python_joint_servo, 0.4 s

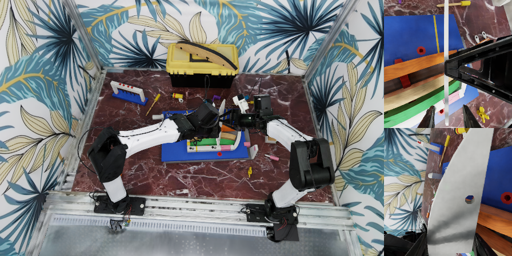R joints 12 92 54 -10 -53 30, 342 -95 143, 22 87 -45, 18 -49 -85, 50. L joints -53 98 76 -26 -3 -46, 289 -66 157, 43 -50 -75, -23 -86 45, 31. Camera -179 10 979, 50 2 -87, 5 -100 1
right.servo_j([0.202, 1.601, 0.941, -0.170, -0.922, 0.524])
right.gripper.move(0.050)
left.servo_j([-0.931, 1.712, 1.321, -0.451, -0.055, -0.795])
left.gripper.move(0.031)

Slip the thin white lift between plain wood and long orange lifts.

right.servo_j([0.202, 1.601, 0.942, -0.171, -0.920, 0.524])
right.gripper.move(0.008)
left.servo_j([-0.925, 1.709, 1.318, -0.451, -0.051, -0.790])
left.gripper.move(0.000)
